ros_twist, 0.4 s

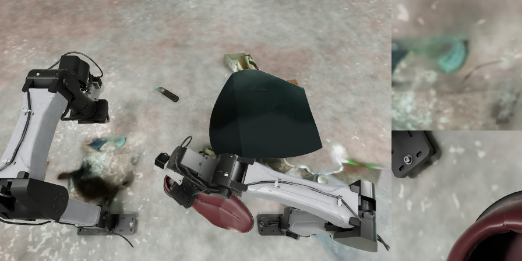R 83 66 202, -11 56 -82, 79 -45 -42, 8. L 321 321 222, 16 0 -99, 1 -100 0, 36. Camera -6 2 815, 43 0 -90, 0 -100 0

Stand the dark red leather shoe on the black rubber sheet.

right_twist: {linear: {x: 0.076, y: -0.040, z: 0.111}, angular: {x: 0.03, y: 0.00, z: -0.50}}
right_gripper: {position: 0.000}
left_twist: {linear: {x: 0.000, y: 0.000, z: 0.000}, angular: {x: 0.00, y: 0.00, z: 0.00}}
left_gripper: {position: 0.036}
